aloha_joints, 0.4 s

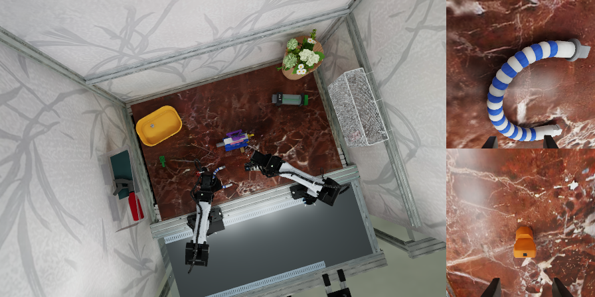R joints 46 96 70 -63 0 -39, 206 -91 98, 1 1 -100, 100 -8 1, 42. L joints -21 68 33 -42 16 -35, 175 188 55, 10 -32 -94, 20 -92 33, 35. Camera 285 116 1378, 5 -1 -100, -27 -96 0
[-0.372, 1.182, 0.568, -0.738, 0.275, -0.616, 0.38, 0.808, 1.670, 1.224, -1.106, 0.004, -0.682, 0.45]

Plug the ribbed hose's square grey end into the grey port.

[-0.301, 1.179, 0.534, -0.613, 0.367, -0.174, 0.39, 0.808, 1.670, 1.224, -1.106, 0.004, -0.682, 0.46]
